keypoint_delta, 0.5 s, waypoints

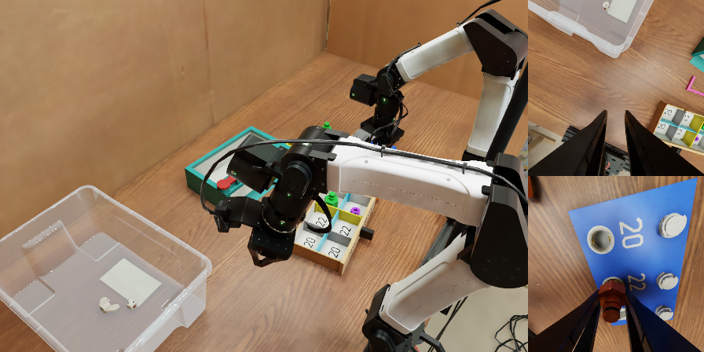R 315 738 933, 1 100 0, -64 1 77, 30. L -5 586 458, -28 96 6, 17 -1 98, 24. Camera 779, 0 66 75, 100 0 0

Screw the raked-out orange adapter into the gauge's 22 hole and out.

R499503499486500528513500469 L500500500499500496501500505
